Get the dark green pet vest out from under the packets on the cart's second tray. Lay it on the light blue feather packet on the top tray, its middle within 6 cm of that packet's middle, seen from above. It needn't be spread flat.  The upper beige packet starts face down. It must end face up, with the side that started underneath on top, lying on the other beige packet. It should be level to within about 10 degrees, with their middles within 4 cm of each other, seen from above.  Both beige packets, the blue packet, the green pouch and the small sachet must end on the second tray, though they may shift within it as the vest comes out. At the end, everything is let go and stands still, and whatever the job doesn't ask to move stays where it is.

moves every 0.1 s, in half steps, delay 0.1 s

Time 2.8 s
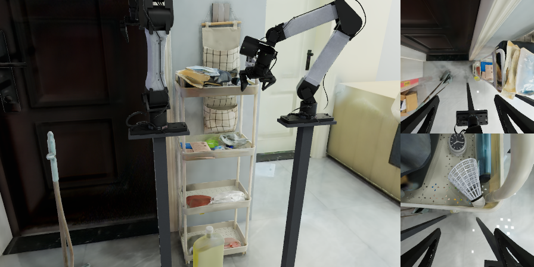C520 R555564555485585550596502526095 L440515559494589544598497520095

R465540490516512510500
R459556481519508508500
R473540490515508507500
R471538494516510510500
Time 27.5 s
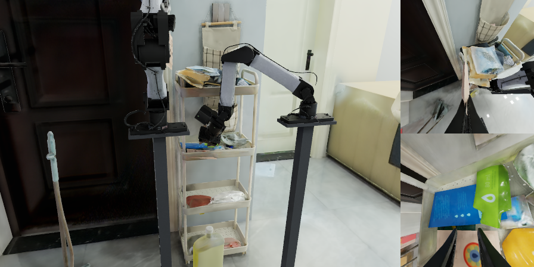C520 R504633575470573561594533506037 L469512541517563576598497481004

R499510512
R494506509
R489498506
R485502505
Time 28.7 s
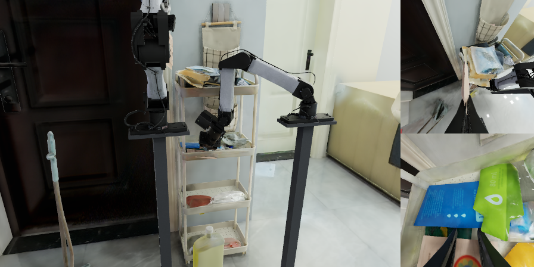C520 R504639577470572562595526516037 L469512541517563576598497481004

R496514518511486486500
R499516514508492492500
R502520511504496493500
R507518506501498494500
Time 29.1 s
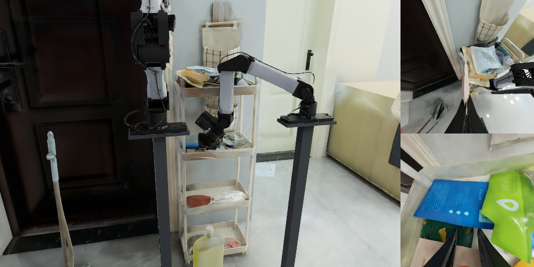C520 R503640579468570563595521525037 L469512541517563576598497481004

R508516502502500492500
R510516500500500492500
R511516498500500492500
R511516498500500492463
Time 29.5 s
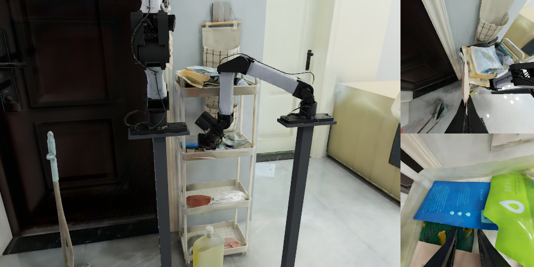C520 R502641580467569564594522525037 L469512541517563576598497481004

R511514498500500492463
R515516495498498491485
R515514495498500491492
R515514495497500493492
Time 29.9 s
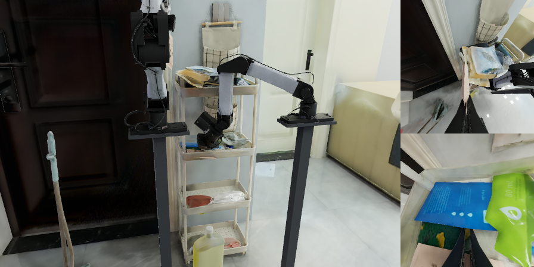C520 R502641581467569565594521525009 L469512541517563576598497481004

R513512495497500493492
R507492497508498492492
R502470500519498488492
R497450503528498486492
R492432508536498485492
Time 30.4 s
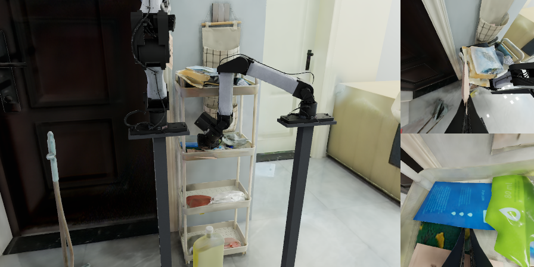C520 R503641581469568567595517527009 L469512541517563576598497481004

R484414509541498491492
R476398509546498498492
R467380511552500507492
R456364515557500519492
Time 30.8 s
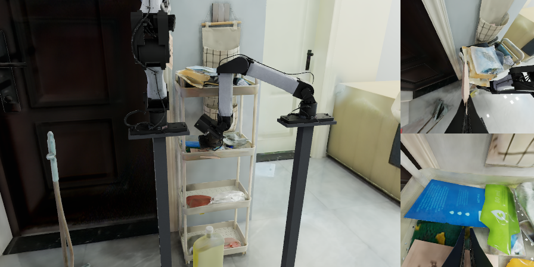C520 R506638581476561575595499531009 L469512541517563576598497481004

R447348519561502528492
R448364521550504531492
R450360522552506536492
R457382517539506535492
